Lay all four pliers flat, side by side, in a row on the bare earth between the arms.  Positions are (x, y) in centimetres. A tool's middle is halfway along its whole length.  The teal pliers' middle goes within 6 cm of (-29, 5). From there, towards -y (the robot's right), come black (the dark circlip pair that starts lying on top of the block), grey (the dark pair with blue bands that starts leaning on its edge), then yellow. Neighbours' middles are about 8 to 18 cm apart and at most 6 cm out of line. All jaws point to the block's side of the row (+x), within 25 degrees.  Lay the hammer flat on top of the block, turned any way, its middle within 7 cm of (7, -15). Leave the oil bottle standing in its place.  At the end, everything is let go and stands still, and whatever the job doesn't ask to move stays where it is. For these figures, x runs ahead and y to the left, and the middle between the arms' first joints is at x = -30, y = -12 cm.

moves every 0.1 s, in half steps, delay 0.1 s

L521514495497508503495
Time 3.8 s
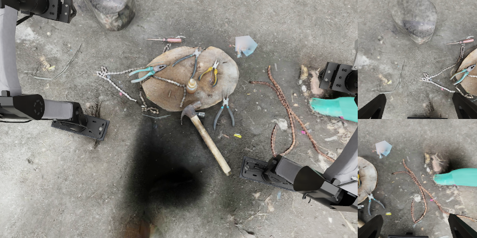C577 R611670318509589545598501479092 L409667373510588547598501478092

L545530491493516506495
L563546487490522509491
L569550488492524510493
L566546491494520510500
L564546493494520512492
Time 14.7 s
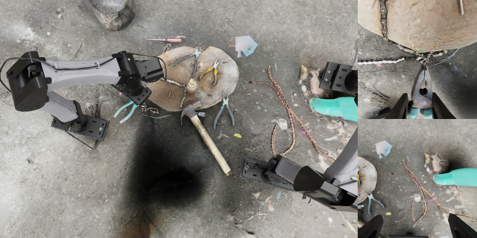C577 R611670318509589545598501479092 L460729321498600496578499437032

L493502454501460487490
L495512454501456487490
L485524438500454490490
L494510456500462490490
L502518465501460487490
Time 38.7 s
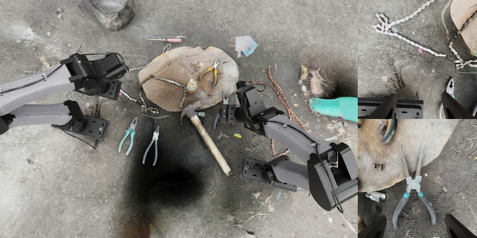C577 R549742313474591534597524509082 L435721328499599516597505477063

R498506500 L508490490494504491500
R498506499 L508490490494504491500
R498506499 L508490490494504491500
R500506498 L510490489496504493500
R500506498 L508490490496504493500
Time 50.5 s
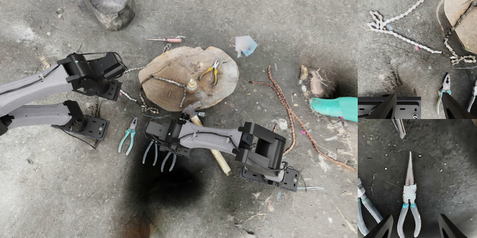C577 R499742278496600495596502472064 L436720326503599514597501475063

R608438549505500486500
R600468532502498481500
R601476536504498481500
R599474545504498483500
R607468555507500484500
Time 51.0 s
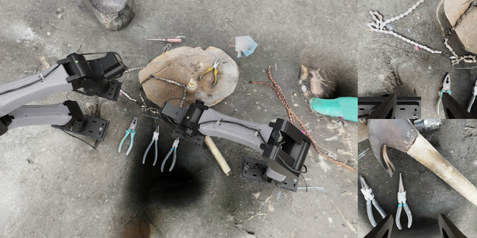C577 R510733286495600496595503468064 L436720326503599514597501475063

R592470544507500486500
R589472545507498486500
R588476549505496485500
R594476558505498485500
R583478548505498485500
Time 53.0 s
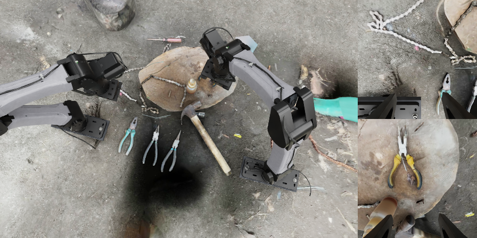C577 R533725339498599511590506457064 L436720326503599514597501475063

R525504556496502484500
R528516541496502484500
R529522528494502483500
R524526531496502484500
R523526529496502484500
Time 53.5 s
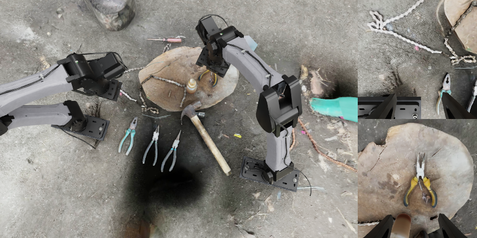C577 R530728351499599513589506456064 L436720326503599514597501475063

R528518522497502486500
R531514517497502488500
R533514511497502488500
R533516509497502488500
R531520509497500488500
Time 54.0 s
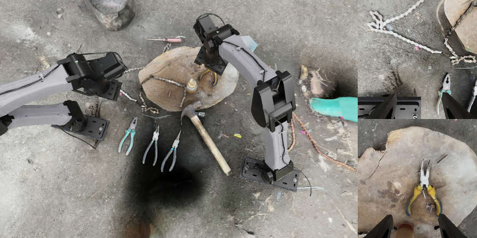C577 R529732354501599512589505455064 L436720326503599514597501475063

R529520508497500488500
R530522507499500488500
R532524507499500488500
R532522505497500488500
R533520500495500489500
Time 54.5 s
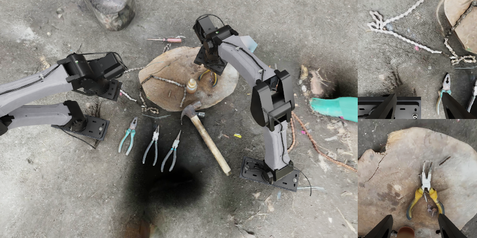C577 R529734355500599513589505455064 L436720326503599514597501475063

R533518500495500489500
R534518498495500489500
R534518498495500487500
R534516496495500487500
R533514499495500487500
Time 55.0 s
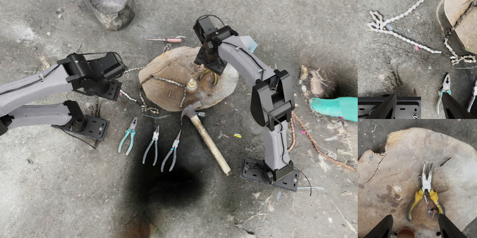C577 R529734355500599513589505455064 L436720326503599514597501475063

R533514499495500489500
R533514499495500489500
R533514499495500489500
R533514499495500487500
R534514498495500487500
R531514499495500489500
R524510498496500491500
R524510496496500491500
R522510497496500491500
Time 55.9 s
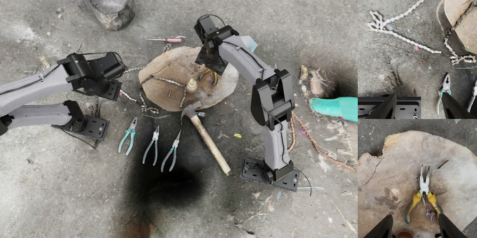C577 R530735356501599513589505454064 L436720326503599514597501475063

R522510497496500491500
R522510497496500491500
R522510497496498491500
R522510497496498491500
R519508495496500491500
R519506495496500493500
R517506494496500493500
R517506494496500493500
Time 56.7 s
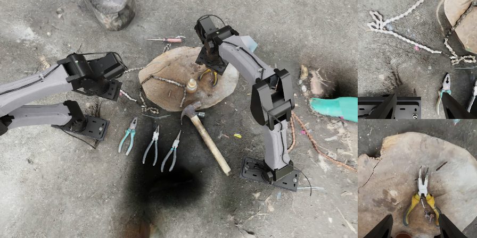C577 R531735356503599513589503455064 L436720326503599514597501475063

R517506494496500493500
R517506494496500493500
R517506494497500495500
R517506494497500495500
R515504494497500495500
R511502495
R509502496
R509502496
R509502496
R509500496
R509502496
R509502496
R509502496
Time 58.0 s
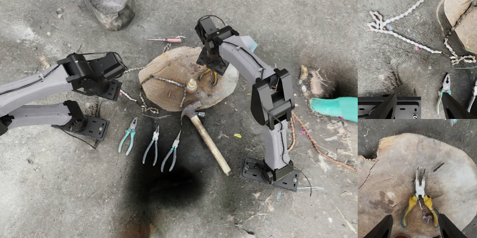C577 R532736356504599513589502454064 L436720326503599514597501475063

R509502496
R507502496
R507502494
R505502495
R505502495
R506518490
R507532488
R508536490
R500528502
R497522513505500503500
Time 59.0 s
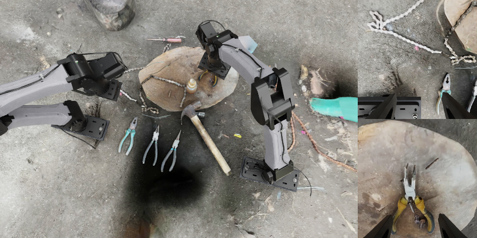C577 R534740352507599509589498455064 L436720326503599514597501475063

R495520514505500503500
R496516511
R498518509
R496518509
R496522509
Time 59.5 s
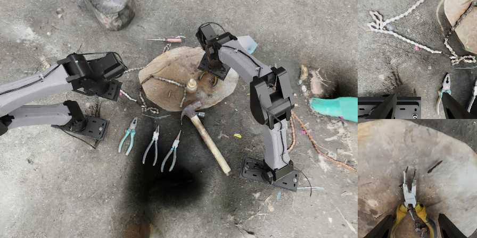C577 R534743353506599510589499455064 L436720326503599514597501475063

R497524507
R497518507
R497510507
R499510504
R499510504
R499510504
R499510504
R499510504
R499510504
R499510504
R499510504
R499510504
R499510504
R499510504
R499510504
R499510504502500501460
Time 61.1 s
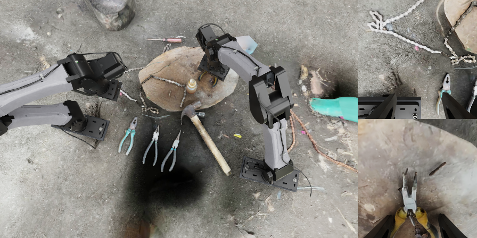C577 R534745353506599510589499455064 L436720326503599514597501475063

R499510504502500501460
R500510500500500500460
R501510498498500500463
R501510498498500500463
R501510496498500500463
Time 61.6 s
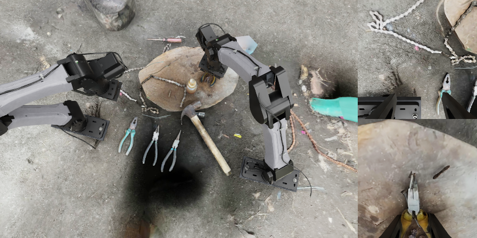C577 R534745355505599512589500455038 L436720326503599514597500475063

R501482496
R501454496
R505412486
R509370477
R520370461503496503490
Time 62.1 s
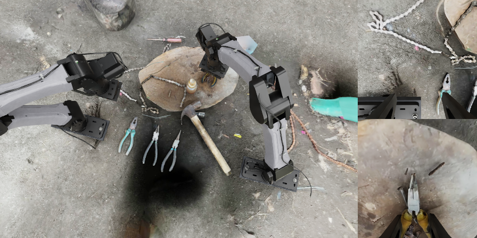C577 R535744353507599509589498455038 L436720326503599514597500475063

R531378441507494504490
R539398423508492506490
R531430439505494505490
R524452443505494505490
R519464440505494505490
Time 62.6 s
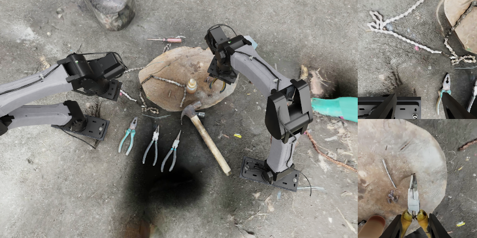C577 R541730342507599509591497458038 L436720326503599514597500475063

R523464423506492507490
R509456451512494509490
R500456455515494511490
R494464450515492513490
R497474427511490510490
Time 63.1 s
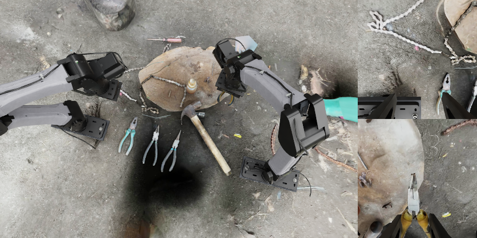C577 R548730328508599506591495460038 L436720326503599514597500475063

R489470445511492510490
R482470449513492511490
R479476443513494511490
R482482422511494512490
R483478444511498512490
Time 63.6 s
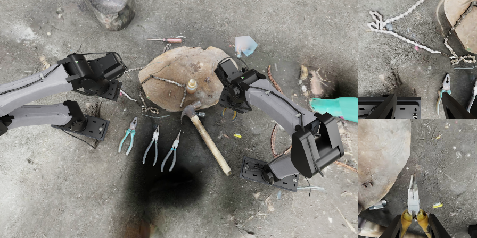C577 R550731313508599507594495466038 L436720326503599514597500475063

R477478448511500512490
R472484443511500512490
R469490421509498510490
R476486442509500510490
R471486447509504510490
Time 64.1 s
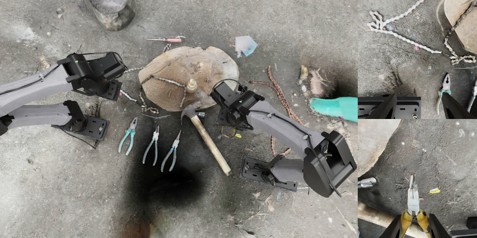C577 R548732299506599508596496472038 L436720326503599514597500475063

R468488442509504510490
R461494423507500511490
R470490443507504511490
R467490448507506511490
R460492444507506511490
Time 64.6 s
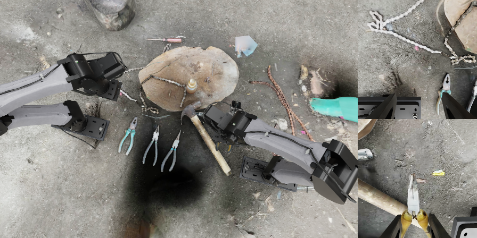C577 R543733286506599509597497476038 L436720326503599514597500475063

R450498427507502511490
R461494448507506511490
R458498452505508511490
R453504449504508509490
R442510436504504507490
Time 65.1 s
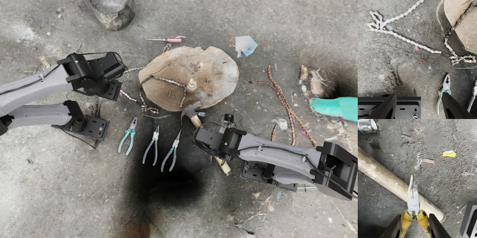C577 R536735274503599511598499479038 L436720326503599514597500475063

R452506452504506507490
R446510461503508512490
R436512466503506514490
R429518459503502514490
R435508468503502514490
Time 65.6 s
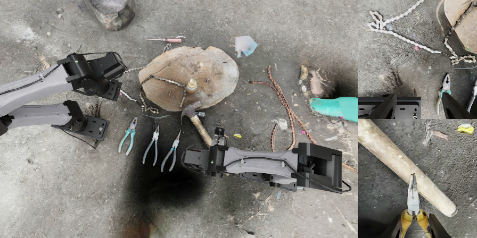C577 R531742264506599511598496482038 L436720326503599514597500475063

R445508484504506516490
R458510495502506516490
R467516498503506514490
R475516498503504512490
R485512497502504508490
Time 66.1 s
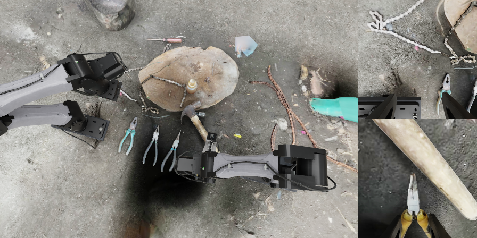C577 R525747262502599512598500482038 L436720326503599514597500475063

R489508496501502506490
R489506496501502506490
R491508496
R493510497
R493508497
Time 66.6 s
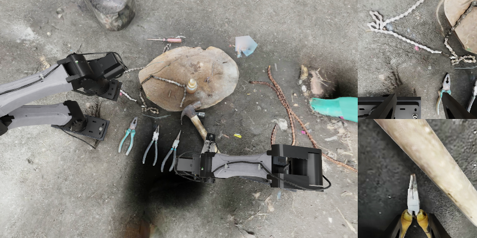C577 R524750262501599512598501481038 L436720326503599514597500475063

R493508497
R493502497
R493498497
R493496497
R493496497
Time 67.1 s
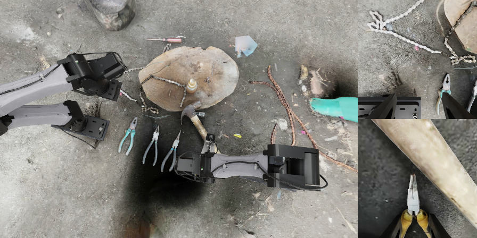C577 R524752262501599512598501481038 L436720326503599514597500475063

R493496497
R493496497
R493496497
R493496497
R493496497
R493496497
R493496497
R493496497
R493496497
R493494497501502504514
R493490497501502504508
R493482497501502504517
R487476499501502506508
R489452498501502506516
R485428499502502508511
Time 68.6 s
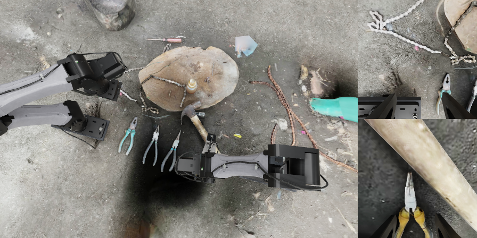C577 R525752262503599512598499481057 L436720326503599514597500475063

R460406512496506509506
R438396523489510507500
R427416531484512504500
R433444530479510497500
R449472518475506489500
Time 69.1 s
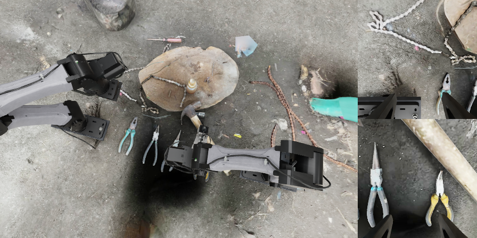C577 R512738268496599511597507475065 L436720326503599514597500475063

R445480513473504490500
R439478512474504496500
R441476510475504498500
R459480501479502499500
R474494494481502496500
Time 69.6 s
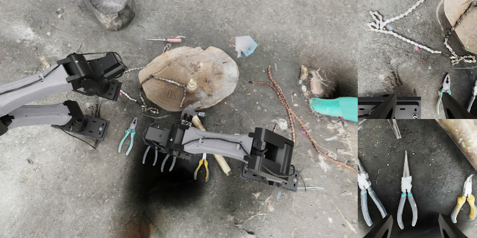C577 R499737276500600502595501470065 L436720326503599514597500475063

R485504487483502496500
R483510488483502498500
R483508490485502499500
R484498492486502503500
R483494490489500505500
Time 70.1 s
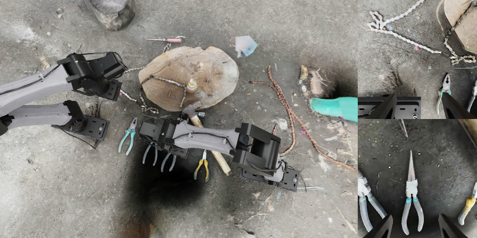C577 R497741276503600496595496468065 L436720326503599514597500475063

R483494490491500506500
R483500488493500506500
R483498488493500506500
R485502487493500506500
R487504487493500506500
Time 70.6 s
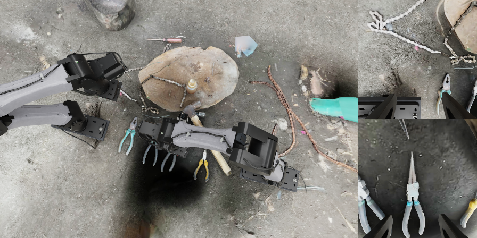C577 R496743277503600495595495468065 L436720326503599514597500475063

R489502486493500506500
R490500484493500504500
R494498483491500504500
R494498483490500502500
R494498483490500502500
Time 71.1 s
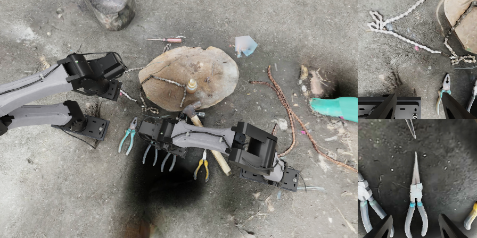C577 R495743277502600496595497468065 L436720326503599514597500475063

R496496484492500502500
R496496484492500502500
R494494485492500502500
R494494485492500502500
R494494485492500502500
R494494483492500502500
R494494483493500504500
R494494483491500504500
R491510478504500499500
R489522472513500495500
R490526474517502494500
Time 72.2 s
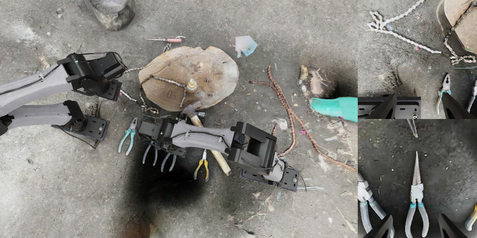C577 R495744277502600497595497468065 L436720326503599514597500475063

R492528475515502494500
R494522485512506497500
R494518493510506500500
R496512493506506501500
R496512491
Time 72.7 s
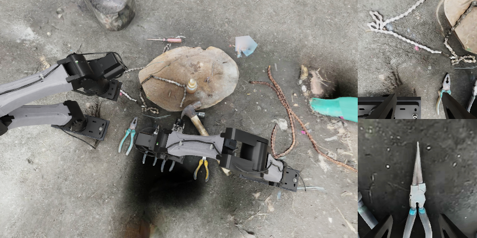C577 R494750274505600504595496468065 L436720326503599514597500475063

R497514488
R497516488
R499518488
R497514488
R497514486
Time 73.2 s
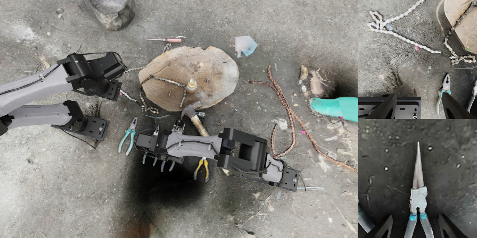C577 R494752274505600505595497468065 L436720326503599514597500475063

R499514486
R499514486
R499514486
R499514486
R499514486
R499514486
R499514486
R501514485
R501514485
R501514485
R501514485
R501514485
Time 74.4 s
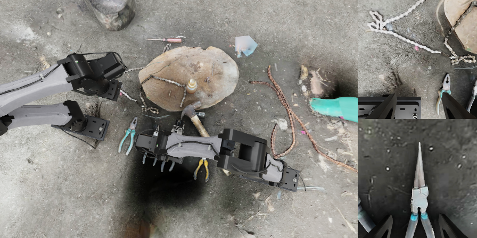C577 R493752274505600506595498468065 L436720326503599514597500475063

R501514485498502499460
R501514487498502499460
R501508485498500499460
R501508485498500499470
R501508485498502499470
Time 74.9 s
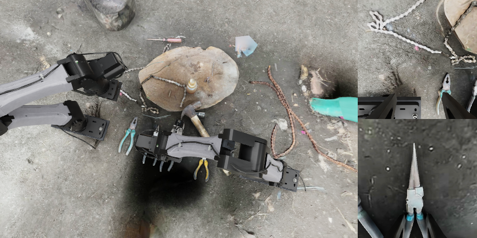C577 R493752275505600507595498467030 L436720326503599514597500475063

R501508485498502499471
R507490486500496498490
R511472485500492498490
R523468484501488498490
R533464482501486498490
R537464481500486498490
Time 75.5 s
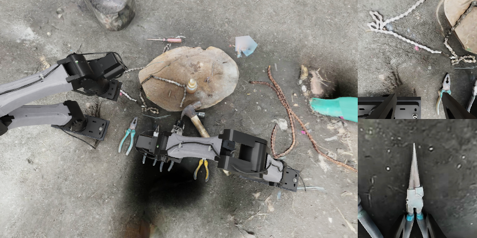C577 R494752274505600507595498468030 L436720326503599514597500475063

R531470484500488500490
R520476489500490502490
R510476491501492504490
R506482492500492502490
R508488492500492500490
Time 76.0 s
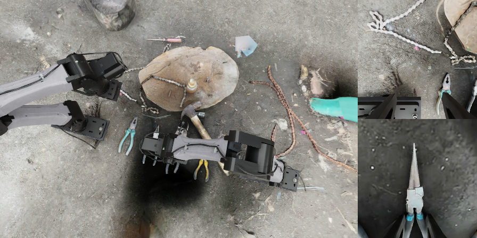C577 R498752273505600508596497472030 L436720326503599514597500475063

R508492492500494500490
R508498492
R508498492
R508498492
R508498492
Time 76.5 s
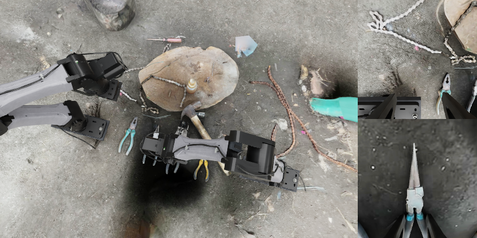C577 R498752273504600508596498472030 L436720326503599514597500475063

R508498492
R508498492
R508498492
R508498492
R508498492
R508498492
R508498492
R508498492
R508498492
R508498492
R508494492500494500514
R508492492500494498508
R508484492500494498517
R514476489499496496508
R515450492499496496515
R516424498499496496510
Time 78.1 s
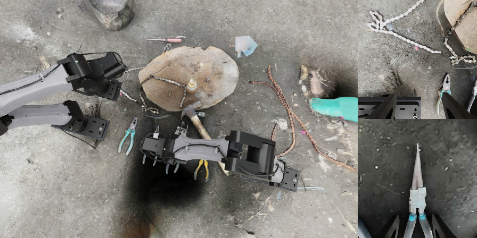C577 R498752273503600508596499473049 L436720326503599514597500475063

R516404507503488497509
R508386517509482502500
R513392530517470504500
R526408539525462502500
R539426544529456499500
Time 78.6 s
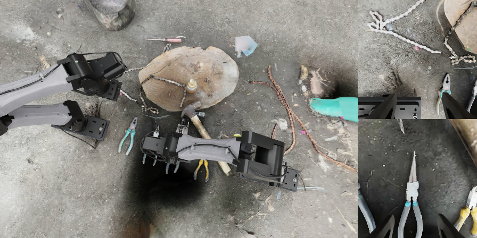C577 R500742275504599512598498482060 L436720326503599514597500475063

R548440546532454497500
R545446551533452499500
R532446556534452504500
R524446560535452508500
R520446561537452508500
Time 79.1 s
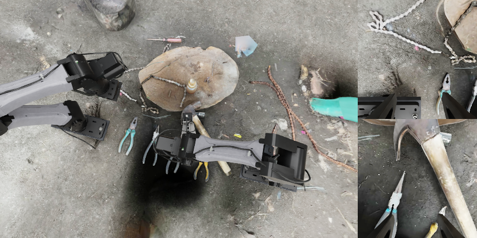C577 R511737282504596528599494509060 L436720326503599514597500475063

R517448562537450510505
R517448562537450510505
R513450563537450510500
R509452564537450510500
R493456549529462512500
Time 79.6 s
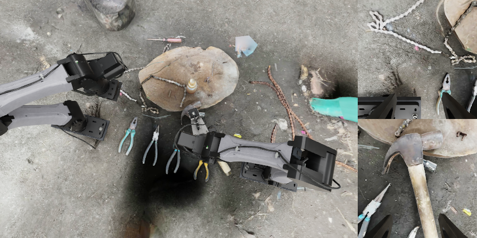C577 R521735291495590543593489535065 L436720326503599514597500475063

R484468545527468512500
R477476540526472514500
R480482539524474513500
R477474534520482516500
R466466531517488519500
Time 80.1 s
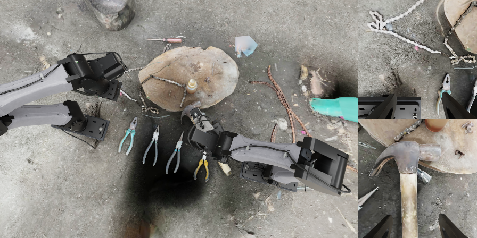C577 R525739296488586549584482551065 L436720326503599514597500475063

R465466527515492519500
R469474526512496518500
R474480522510498516500
R476484522509500514500
R478490520507500513500
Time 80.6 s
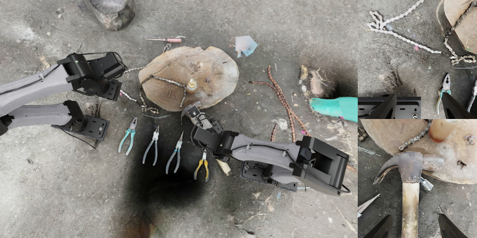C577 R522739299483584552583483553065 L436720326503599514597500475063

R481488517507500511500
R483482514507500511500
R482478512507500511500
R482478512507500511500
R484478512506500509500
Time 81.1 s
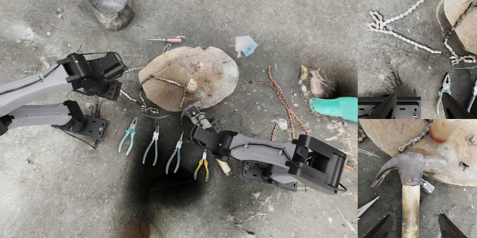C577 R522740299483583553583484553065 L436720326503599514597500475063

R484478512506500509500
R484478512506500509500
R484478512506500509500
R484478512506500509500
R484478512506500509500
R484480512504500509500
R486480511504500509500
R488482509504500507500
R489484505504500507500
